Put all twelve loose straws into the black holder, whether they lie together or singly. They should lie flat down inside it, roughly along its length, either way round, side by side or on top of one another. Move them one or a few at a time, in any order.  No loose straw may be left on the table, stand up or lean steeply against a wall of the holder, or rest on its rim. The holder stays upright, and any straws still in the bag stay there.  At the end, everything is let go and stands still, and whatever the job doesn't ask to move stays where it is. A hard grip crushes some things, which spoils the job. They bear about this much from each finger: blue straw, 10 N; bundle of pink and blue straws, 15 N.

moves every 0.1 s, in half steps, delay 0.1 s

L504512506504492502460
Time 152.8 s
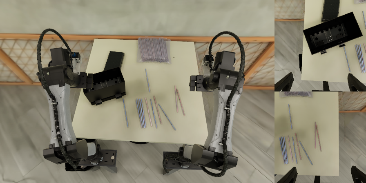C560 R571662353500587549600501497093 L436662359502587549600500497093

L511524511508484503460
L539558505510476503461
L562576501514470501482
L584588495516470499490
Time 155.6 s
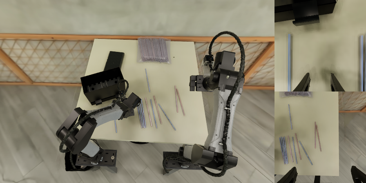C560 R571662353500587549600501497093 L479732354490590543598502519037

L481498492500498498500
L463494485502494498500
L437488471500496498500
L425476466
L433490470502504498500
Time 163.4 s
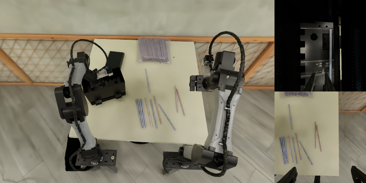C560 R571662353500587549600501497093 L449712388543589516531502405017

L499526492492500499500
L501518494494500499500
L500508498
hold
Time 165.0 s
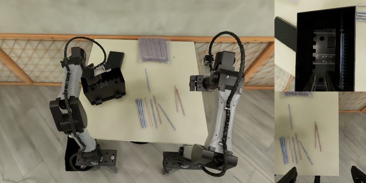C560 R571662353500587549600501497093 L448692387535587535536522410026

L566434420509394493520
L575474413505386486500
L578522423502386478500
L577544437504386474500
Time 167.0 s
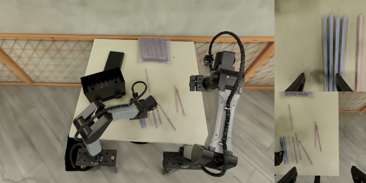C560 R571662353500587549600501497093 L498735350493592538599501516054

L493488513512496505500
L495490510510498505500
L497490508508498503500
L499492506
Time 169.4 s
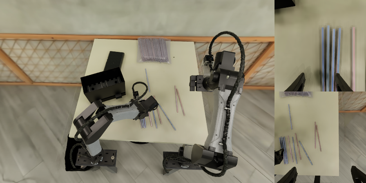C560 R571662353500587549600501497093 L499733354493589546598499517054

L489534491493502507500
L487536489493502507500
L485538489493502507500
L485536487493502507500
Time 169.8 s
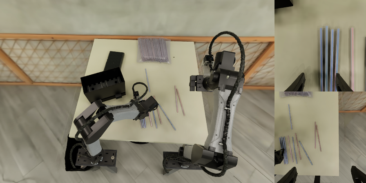C560 R571662353500587549600501497093 L499734354494588547598498517054

L485532489491502507500
L485530489491502509500
L485530489491502509500
L485528489493502509500
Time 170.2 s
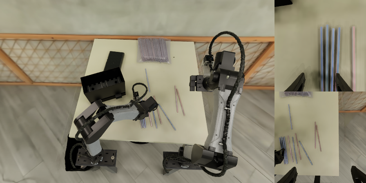C560 R571662353500587549600501497093 L499735354493588546599498517054

L487524491493502507500
L490514495
L494506499
L496504498
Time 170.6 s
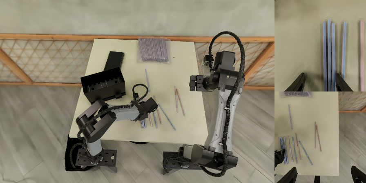C560 R571662353500587549600501497093 L498737353492589544599501516054

L496504498
L496504496
L496504496
L496504496
L496504496
L496504498
L496504498
L500496502500500500500
L504486504502500498500
L500482502
L496478500500500500500
L492478499
L488478497
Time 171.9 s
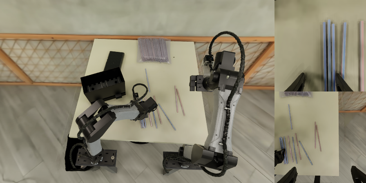C560 R571662353500587549600501497093 L498738353492590544599501516054

L492478497
L496478498
L500480500
L502480500
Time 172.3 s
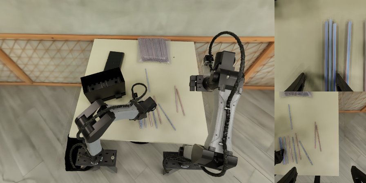C560 R571662353500587549600501497093 L496737353491590542599503516054

L502480500
L502480500
L504480502
L506482505
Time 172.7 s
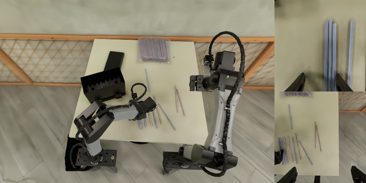C560 R571662353500587549600501497093 L495737352490590542599503516054

L506490505
L506494505
L504498504
L504498504
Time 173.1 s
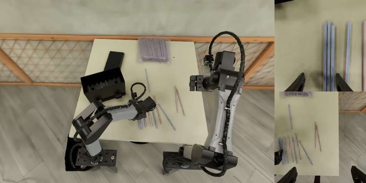C560 R571662353500587549600501497093 L496735352491590543599502516054

L504498504
L504498504
L504498504
L502498504
L502498504
L502498504
L502498504
L502498504
L502498504
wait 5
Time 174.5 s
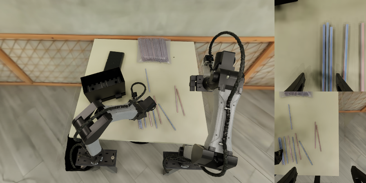C560 R571662353500587549600501497093 L496735353492590543599501516054

hold
L494498499
L488496497
L482498496
L475498492
L477504492
L481510494
L488516495
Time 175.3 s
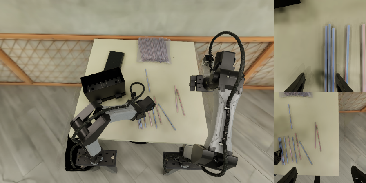C560 R571662353500587549600501497093 L495734352492589544599501516054

L490518495
L485522493
L485524491
L483524491496498504500
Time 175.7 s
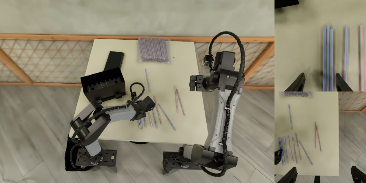C560 R571662353500587549600501497093 L495734353493589545599500516054

L483522491494498504500
L483522491494498504500
L483520489494498504500
L483520489494500504500
L483520489494500504500
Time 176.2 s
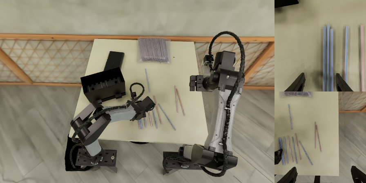C560 R571662353501587549600501497093 L495735353493589545599499516054

L485518491494500504500
L492512495
L496508494
L496508494
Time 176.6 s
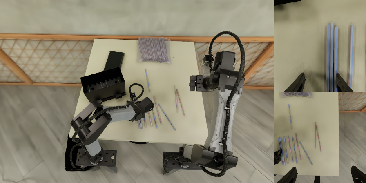C560 R571662353501587549600501497093 L494736353492589545599500516054

L495508492
L496508494
L496508494
L496506494496500502466
L495506492496500502466
L495506492496500502481
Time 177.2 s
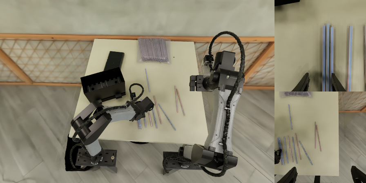C560 R571662353501587549600501497093 L494736353493589545599499516030

L493506491
L493506491
L493506491
L493508491
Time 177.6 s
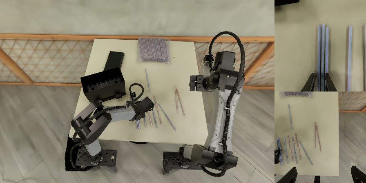C560 R571662353501587549600501497093 L495736353493589545599499516021

L493512491
L493512493
L493512493
L493512491
L493512493
L493512491
L493512491
L493512493
L493512491
L493510493496500502540
L493508491496500502540
L499508492496500500532
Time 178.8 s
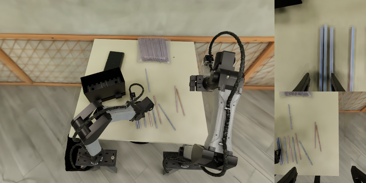C560 R571662353501587549600501497093 L493736354491588546599501517048

L507508489496502498512
L509500491496502496506
L513492491496502494500
L511488491494502495500
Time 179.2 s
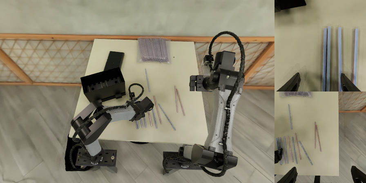C560 R571662353501587549600501497093 L492736354489588546598503518070

L511482489494504497500
L511482489494504495500
L511484493496504494500
L512484495498502494500
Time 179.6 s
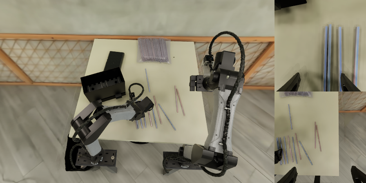C560 R571662353501587549600501497093 L492736353489589545598504518070

L514484497499502494500
L514484497499502494500
L514484499499502494500
L514484501499502494500
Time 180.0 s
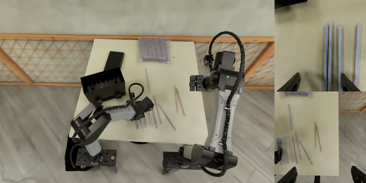C560 R571662353501587549600501497093 L492736352489589543598504517070

L514484505503502494500
L513486507505502494500
L513486511507500493500
L511486515508500495500
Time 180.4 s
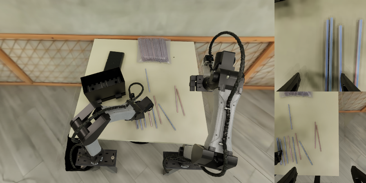C560 R571662353501587549600501497093 L492736351489591540599504517070

L511486515508500495500
L509488515508500495500
L509488513508500495500
L507490511508500497500
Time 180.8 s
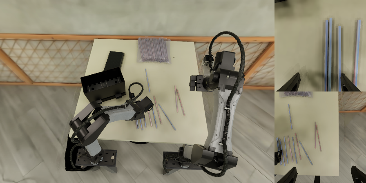C560 R571662353501587549600501497093 L492735351490591541599504516070

L505494510
L503496508
L501498506
L498498504
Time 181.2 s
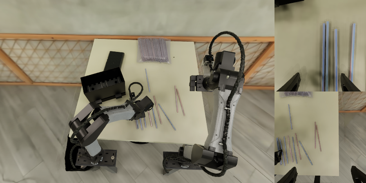C560 R571662353501587549600501497093 L493734352492590543599502516070

hold
hold
hold
hold
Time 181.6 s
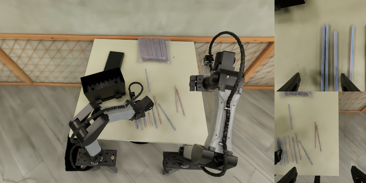C560 R571662353501587549600501497093 L493734352491590544599502517070

L500502498498500500460
L500502498498500500460
L500502498498500500477
hold
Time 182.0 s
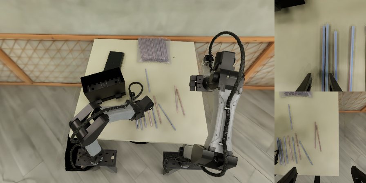C560 R571662353501587549600501497093 L493734352491589544599502517031

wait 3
L500508500
L502514500500500498500
L502520500
L502526500
L496532494
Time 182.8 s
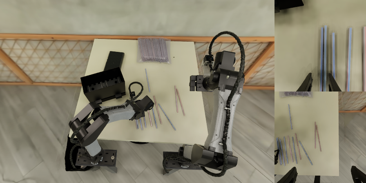C560 R571662353501587549600501497093 L494734353492589545599500517029

L491538491494500504500
L489534489494500504500
L491528491494500504500
L491522491
